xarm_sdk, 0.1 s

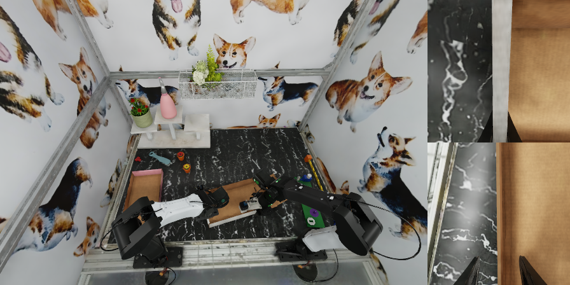R 159 -118 53, -13 38 -92, 97 23 -4, 43. L 172 103 37, 24 2 -97, 23 -97 4, 8. Camera -121 78 895, 65 -3 -76, -4 -100 0
right.set_servo_cartesian([159.5, -118.4, 52.7, -177.3, -23.5, 102.3])
right.set_gripper_position(400)
left.set_servo_cartesian([172.3, 103.0, 36.7, 177.7, -13.4, 13.8])
left.set_gripper_position(77)

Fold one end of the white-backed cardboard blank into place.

right.set_servo_cartesian([161.7, -112.9, 64.9, -179.3, -25.7, 103.2])
right.set_gripper_position(405)
left.set_servo_cartesian([170.4, 118.5, 30.6, 180.9, -13.6, 13.0])
left.set_gripper_position(0)
